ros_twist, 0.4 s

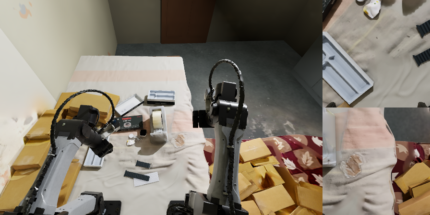R 276 -256 310, 49 -1 -87, 0 -100 2, 93. L 220 177 200, 25 -13 -96, -68 -73 -8, 75. Camera -94 -64 849, 63 -1 -78, 0 -100 1

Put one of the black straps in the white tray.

right_twist: {linear: {x: 0.000, y: 0.000, z: 0.000}, angular: {x: 0.00, y: 0.00, z: 0.00}}
right_gripper: {position: 0.093}
left_twist: {linear: {x: -0.102, y: -0.133, z: -0.191}, angular: {x: 0.38, y: 0.30, z: -1.46}}
left_gripper: {position: 0.060}
